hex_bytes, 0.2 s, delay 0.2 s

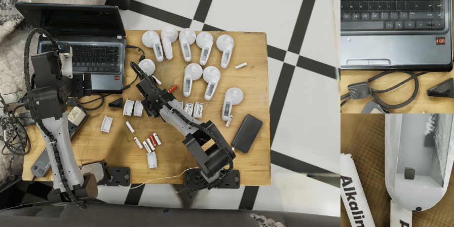R -63 1242 300, -15 95 28, 88 0 48, 25. L -292 957 300, -1 88 48, 100 2 -3, 93. Camera 1263, 0 98 20, 100 0 0

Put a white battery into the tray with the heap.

8017FD7FF800800800B8B800800800800800800000
